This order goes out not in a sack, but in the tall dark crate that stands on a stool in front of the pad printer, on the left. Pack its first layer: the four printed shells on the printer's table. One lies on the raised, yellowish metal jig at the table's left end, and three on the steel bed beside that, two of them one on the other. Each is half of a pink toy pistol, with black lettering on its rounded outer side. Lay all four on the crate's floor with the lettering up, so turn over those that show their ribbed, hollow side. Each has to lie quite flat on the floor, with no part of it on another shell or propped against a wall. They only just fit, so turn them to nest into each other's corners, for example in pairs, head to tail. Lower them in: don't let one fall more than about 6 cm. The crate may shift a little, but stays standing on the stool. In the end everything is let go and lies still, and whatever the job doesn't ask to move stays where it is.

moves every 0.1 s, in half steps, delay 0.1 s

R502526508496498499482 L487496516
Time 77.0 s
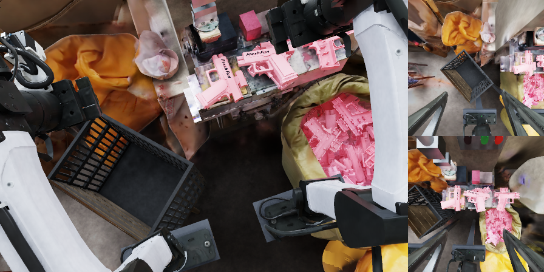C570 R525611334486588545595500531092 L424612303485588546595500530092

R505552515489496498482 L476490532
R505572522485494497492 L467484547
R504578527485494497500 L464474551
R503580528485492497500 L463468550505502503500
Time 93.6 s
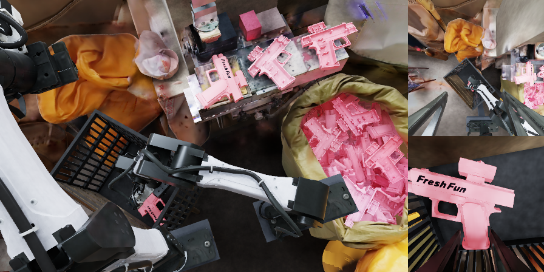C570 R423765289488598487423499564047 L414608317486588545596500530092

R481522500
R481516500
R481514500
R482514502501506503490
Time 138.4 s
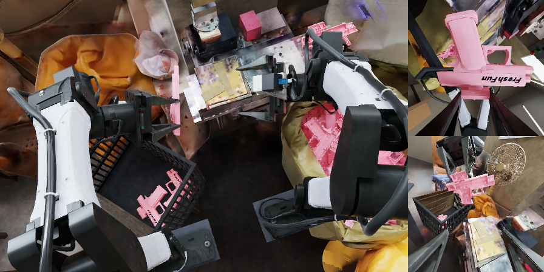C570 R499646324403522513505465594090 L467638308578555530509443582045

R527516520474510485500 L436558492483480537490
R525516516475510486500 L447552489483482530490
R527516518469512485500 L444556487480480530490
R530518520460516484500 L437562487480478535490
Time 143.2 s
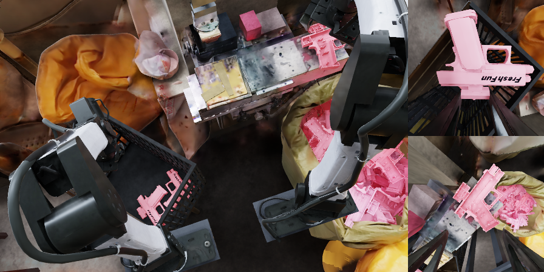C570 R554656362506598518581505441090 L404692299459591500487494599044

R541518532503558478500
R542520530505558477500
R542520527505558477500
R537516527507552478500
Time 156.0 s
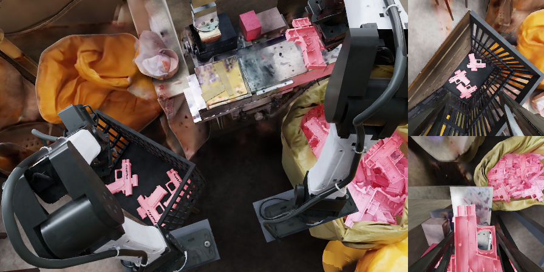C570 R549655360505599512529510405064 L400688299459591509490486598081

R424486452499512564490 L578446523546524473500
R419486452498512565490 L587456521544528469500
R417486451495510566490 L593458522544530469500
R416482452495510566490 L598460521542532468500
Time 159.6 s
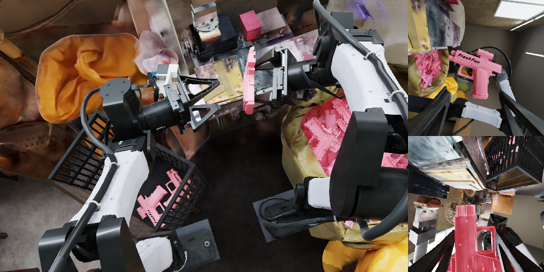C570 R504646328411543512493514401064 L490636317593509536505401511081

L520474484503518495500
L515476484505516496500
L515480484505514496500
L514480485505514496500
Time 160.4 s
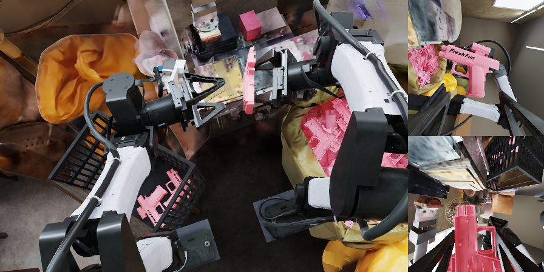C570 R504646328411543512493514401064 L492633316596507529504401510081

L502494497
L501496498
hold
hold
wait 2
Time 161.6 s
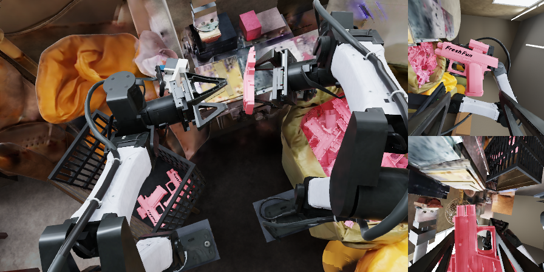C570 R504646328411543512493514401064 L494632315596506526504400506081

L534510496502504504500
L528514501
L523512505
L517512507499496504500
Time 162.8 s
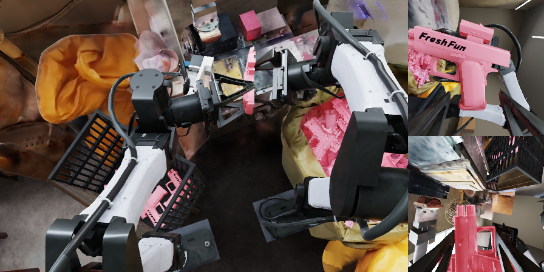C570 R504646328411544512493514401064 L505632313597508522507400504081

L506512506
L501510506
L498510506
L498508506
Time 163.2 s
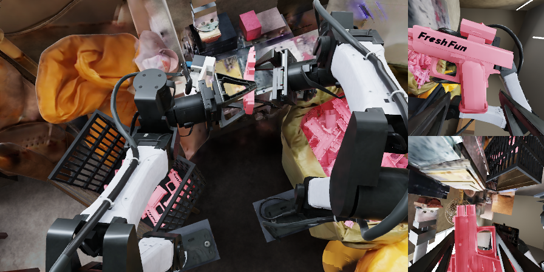C570 R504646328411544512493514401064 L506633313597509522508400505081

L499508504
L498508503
L498508503
L499508502
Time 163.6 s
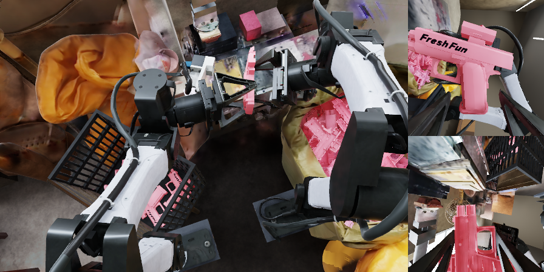C570 R504646328411544512493514401064 L506633314597509523508400505081

L500506500
L500506500
L498506499
L499506497
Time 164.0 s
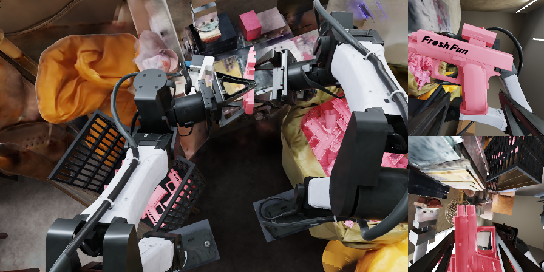C570 R504646328411544512493514401064 L506633314597509524508400505081

L499506497
L499506497
L499506497
L499506497
L499504497
L500502500
hold
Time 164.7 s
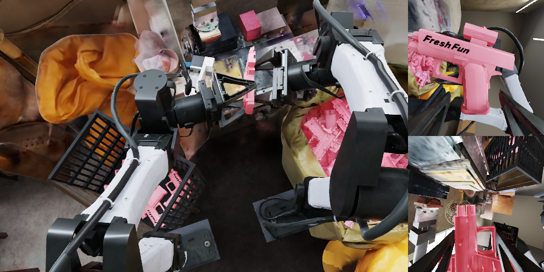C570 R504646328411544512493514401064 L506633314597509524509400505081

hold
L500502500500502500460
L500502500500500500460
L500500500500500500472
L500500500500502500485
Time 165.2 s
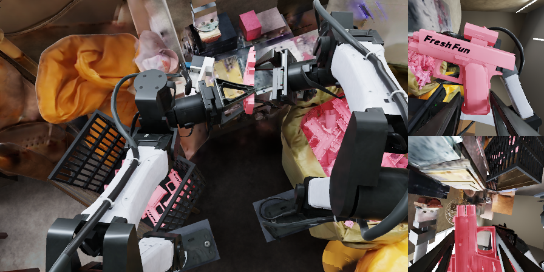C570 R504646328411543512493514401064 L506634314597510524509401505048

L500500500500502500485
L500500500500500500485
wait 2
R502500501500500500523
R502500501500500500523
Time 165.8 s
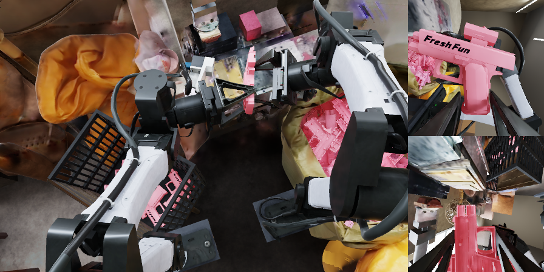C570 R504646328411543512493514401070 L506634314597510524509401505048

R502500501500500500516
hold
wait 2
R523502501 L483500501
R546502499 L463500502
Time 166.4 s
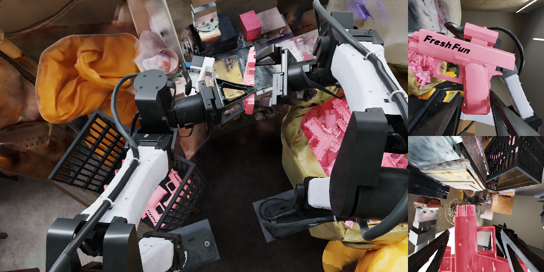C570 R504647327411544511494512401086 L506634313597510524509401506047

R563500506507500500500 L442506498509494504490
R569494514518498498500 L431506496522488510490
R548494515524496496500 L428510489536482519490
R526496515523494494500 L431512486546478525490
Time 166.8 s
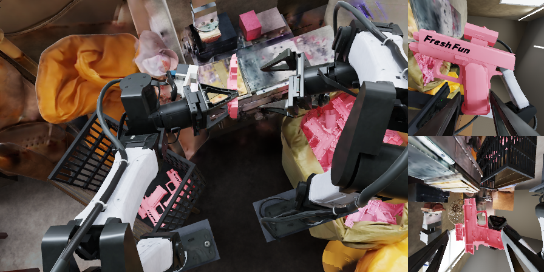C570 R513648326410542511491507401086 L495639313594515531512401510047

R511494512518494495500 L432520484549476532490
R510494511509498497500 L429530487545474537490
R509496508507500497500 L427536491543474545490
R509496508 L425538494542474549490
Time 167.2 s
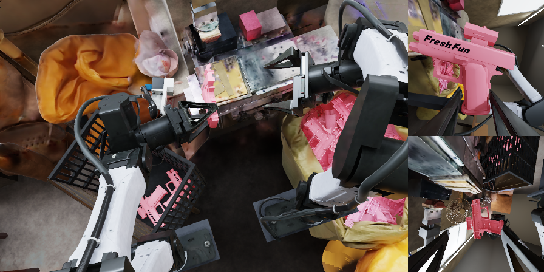C570 R513647326410542511494513401086 L483644310586522546526403498047

R507496507 L422540495542476553490
R506496506 L422542492538478556490
L420546491532482557490
L420546491530486560490
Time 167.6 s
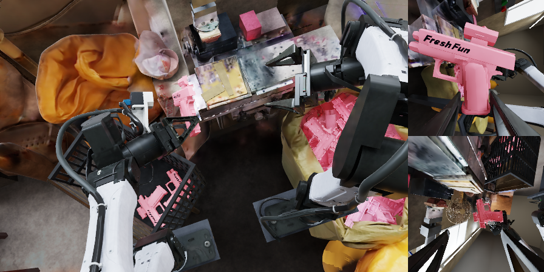C570 R514647327411543512494515401086 L471651308573534560548413491047

L418548490525488564490
L418548487522492565490
L442532491518496550490
L442534491513500549490
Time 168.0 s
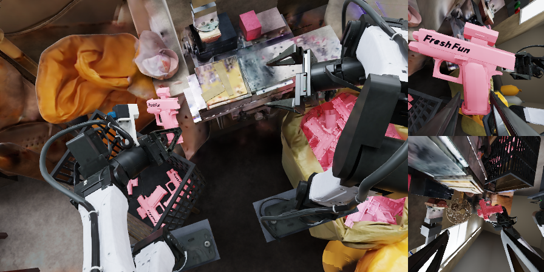C570 R514647327411543512494515401086 L459658306558546567570429488047

L435540486508498550490
L444534490504498541490
L440536489502502544490
L432540487497504548490
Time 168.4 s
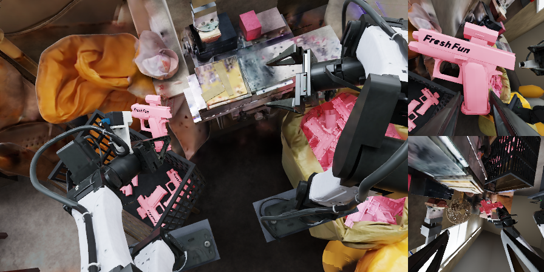C570 R514647327411543512494515401086 L451664303548555568582444488047

L441530492499502542490
L431526496501506546490
L422528495497508548490
L430520497497508541490
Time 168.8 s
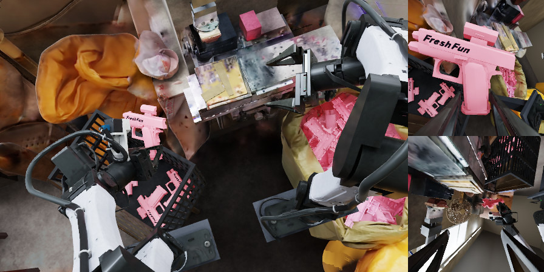C570 R514647327411543512494515401086 L443672300538566565590459489047

L426520497495512544490
L418524494493514548490
L428520496493512541490
L426524492490516541490
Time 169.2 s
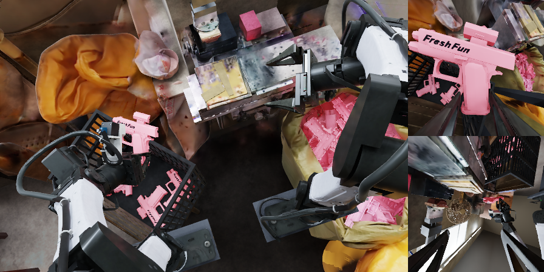C570 R514647327411543512494515401086 L434677298530576558595475485047

L416526493487518542490
L423522493489516536490
L423524490486520536490
L418526490483524537490
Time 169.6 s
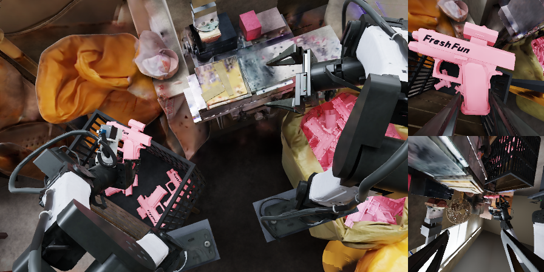C570 R514647327411543512494515401086 L425683296523583550597487477047

L424522491485520531490
L430522490484520528490
L434518491486520525490
L438516493489520521490
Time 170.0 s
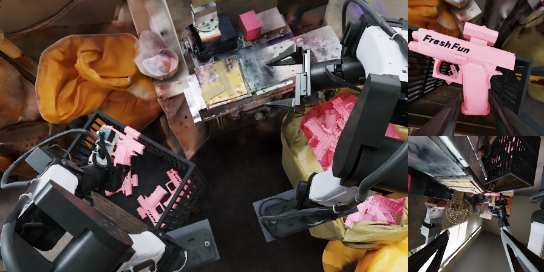C570 R514647327411543512494515401086 L416688294518590540594496467047

L444512494488516518490
L452506497492512516490
L458504499493510514490
L462502496495508511490
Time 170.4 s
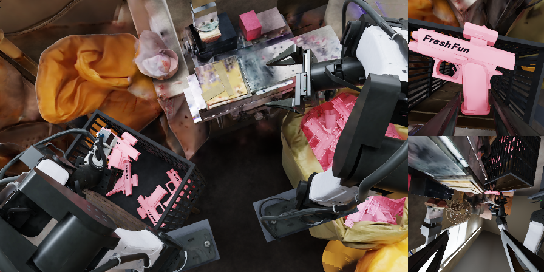C570 R514647327411543512494515401086 L411691293516593534592499460047

L463502498493506510490
L463502498495506508490
L464502500495506508490
L464500500496506509490
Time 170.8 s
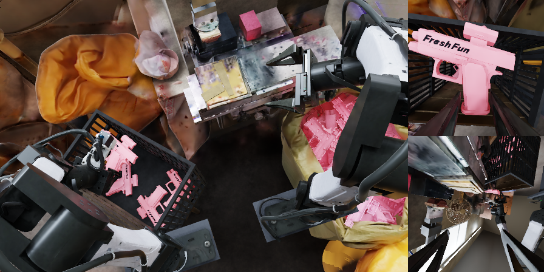C570 R514647327411543512494515401086 L408693292516594530590499456047

L470498502497504508490
L475494502498500506490
L479494503498498506490
L479492503501498506490
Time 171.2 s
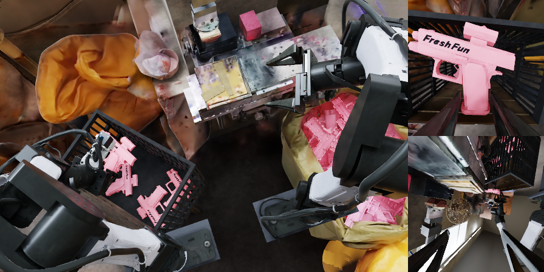C570 R514647327411543512494515401086 L407693292515595528588500453047

L479492503
L481492504
L485494505
L492496502
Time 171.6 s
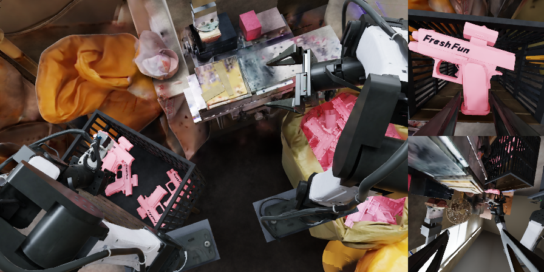C570 R514647327411543512494515401086 L405693292514595529589501454047

L494498501
hold
hold
hold
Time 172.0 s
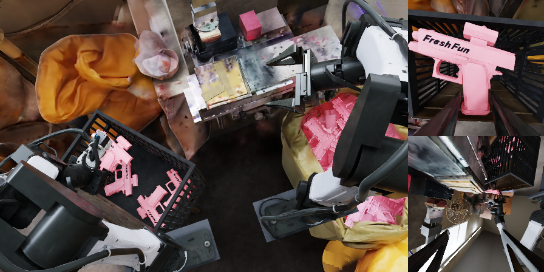C570 R514647327411543512494515401086 L405692292513595529589502454047

hold
L498528499499506502490
L496554499499514504490
L499578497498514503490
L510588492497512501490
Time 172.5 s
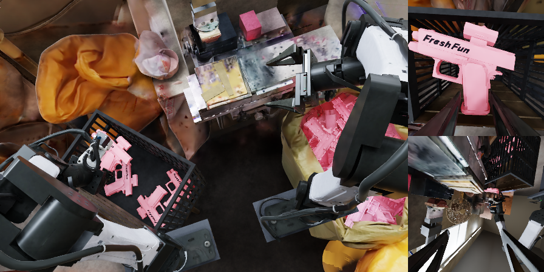C570 R514647327411543512494515401086 L401698294511595530587506451047

L522594488495508497490
L529598485494504494490
L530596486494504494490
L532594488494504494490
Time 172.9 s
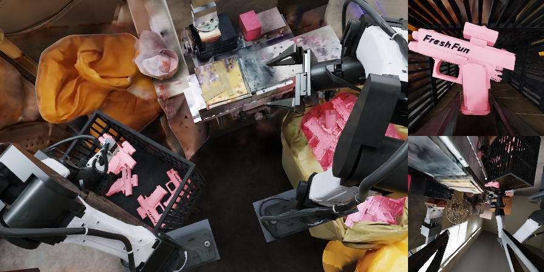C570 R514647327411543512494515401086 L400714295510595530586507449047

L532564488495502492490
L532564488495502492490
L528570494496502495490
L530576494494502494490
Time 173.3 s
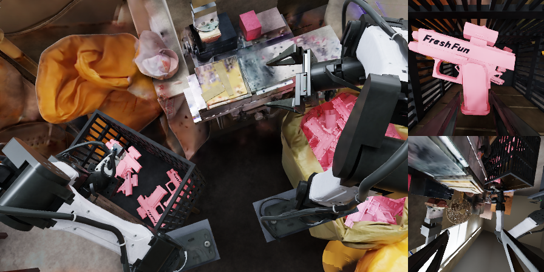C570 R514647327411543512494515401086 L401725294510595530586507449047

L528580497495502492490
L516578505
L512562508
L517564504
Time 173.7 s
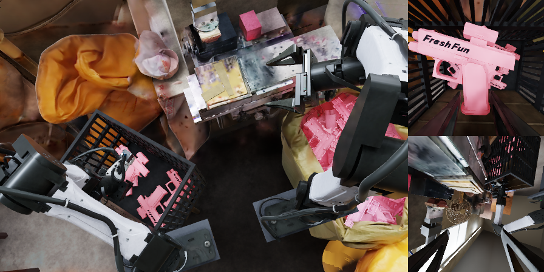C570 R514647327411543512494515401086 L403739293513595528586504448047

L514570507
L516556505
L522558503
L516564508
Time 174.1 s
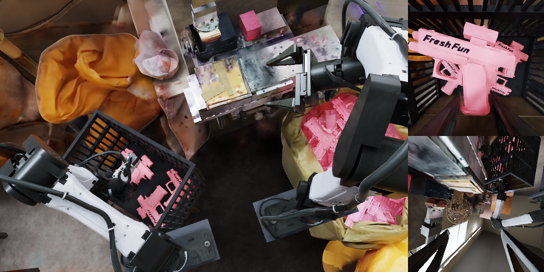C570 R514647327411543512494515401086 L403749294513595528585504448047

L516576508
L522576503
L521550501
L517542504
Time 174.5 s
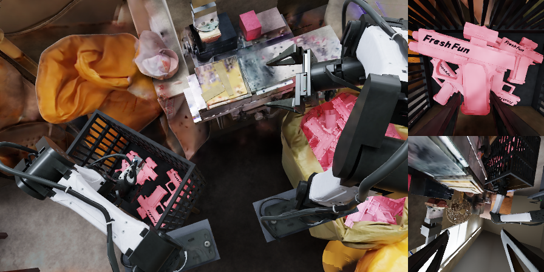C570 R514647327411543512494515401086 L404761295513595527585503448047

L513540506
L516544505
L522532500
L519526500
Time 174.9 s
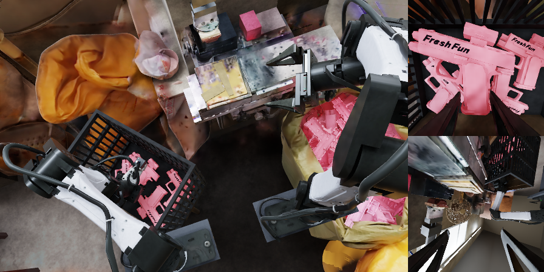C570 R514647327411543512494515401086 L404767295513595528586503448047

L515522503
L515522503
L519522500
L519520500
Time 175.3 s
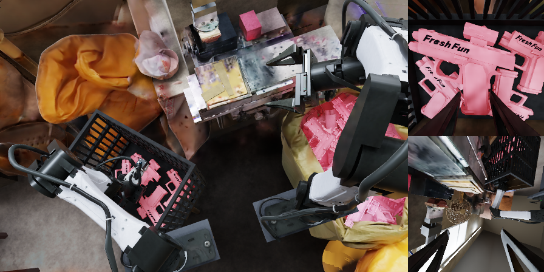C570 R514647327411543512494515401086 L404770296513595528586504448047

L518520502
L516520501
L516514501
L517508499
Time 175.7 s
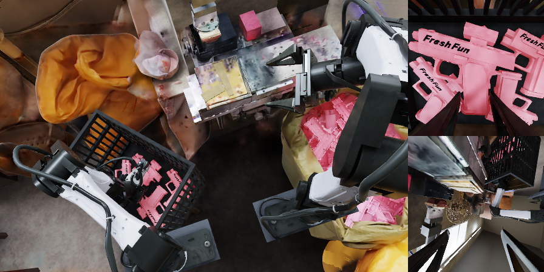C570 R514647327411543512494515401086 L404773296513595528586504448047

L517504499
L516502501
L517502499
L517502499
L517502497
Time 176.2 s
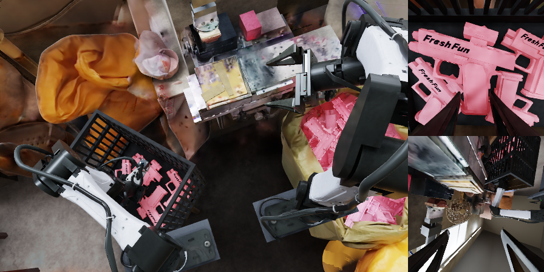C570 R514647327411543512494515401086 L404773297512595528585504448047

L514502493
L513502492
L510502495
L507500497
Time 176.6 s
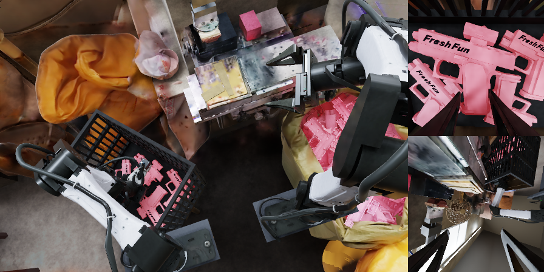C570 R514647327411543512494515401086 L405774296513595527586503448047

hold
hold
hold
hold
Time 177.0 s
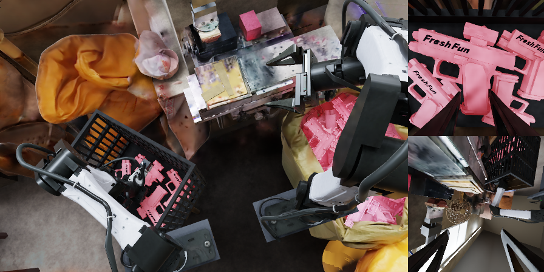C570 R514647327411543512494515401086 L406774296514595527586503448047

L499502504
L500504507502500501490
L501506510
L502508511
L502514508
L497518508
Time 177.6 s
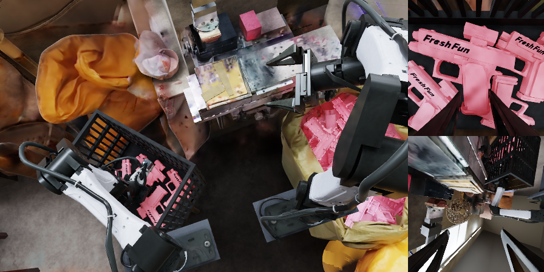C570 R514647327411543512494515401086 L408775296514595527585502448047

L493518507
L489516510
L488516511
L487514513
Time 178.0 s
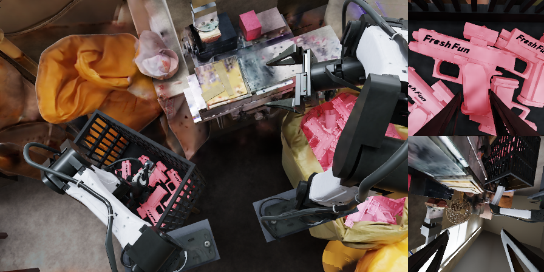C570 R514647327411543512494515401086 L408778296514595527586502448047

L487510513
L484506513
L484502513
L488502511
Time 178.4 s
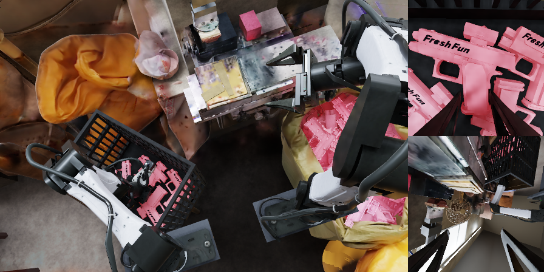C570 R514647327411543512494515401086 L407779297514595527586503448047

L490502508
L493502507
L493502507
L494500506
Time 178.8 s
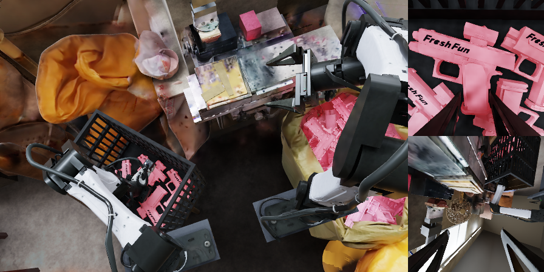C570 R514647327411543512494515401086 L406779297513595528586504448047

L496500502
hold
hold
hold
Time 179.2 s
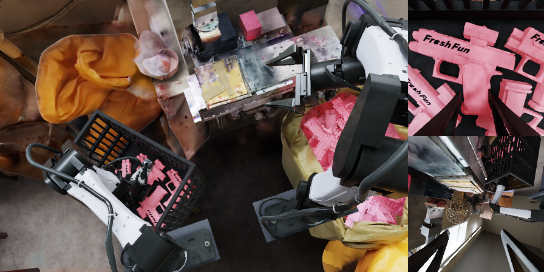C570 R514647327411543512494515401086 L406779298512595528586504448047

hold
L499498502501500503514
L495496504501500503508
L495496504
L494494506501500503500
